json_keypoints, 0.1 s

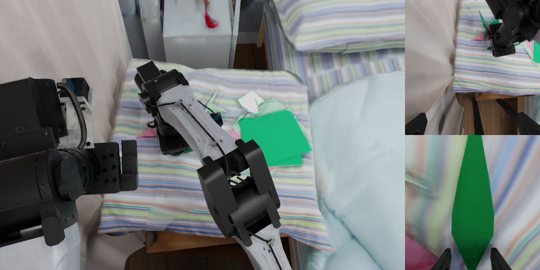R 424 82 18, 1 0 -100, -98 -18 -1, 43. L 272 180 303, 46 -2 -89, -1 -100 2, 95. Camera 71 34 793, 44 -3 -90, -5 -100 0
{"right": {"points": [422.9, 81.4, 138.0, 455.3, 87.2, 18.4, 393.2, 76.0, 17.7]}, "left": {"points": [216.3, 182.3, 408.8, 271.7, 123.0, 303.4, 272.3, 237.6, 301.7]}}

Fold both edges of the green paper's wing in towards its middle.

{"right": {"points": [421.3, 81.5, 132.2, 453.4, 87.5, 12.5, 391.4, 76.5, 11.9]}}
